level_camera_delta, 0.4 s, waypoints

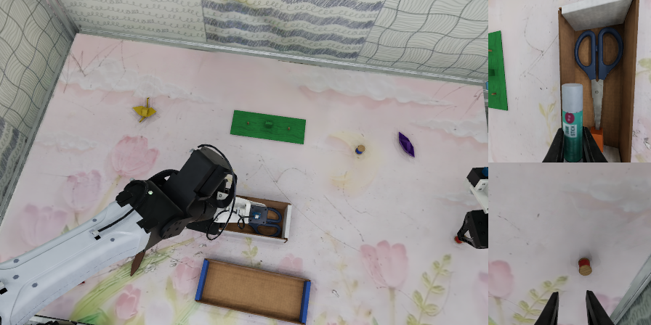R 465 695 109, -3 100 0, 100 3 7, 27. L -31 680 171, 39 88 26, -15 34 -93, 18. Camera 767, 1 94 35, 100 -1 0

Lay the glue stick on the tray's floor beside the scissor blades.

R510498499499504497499 L500501500500500500494
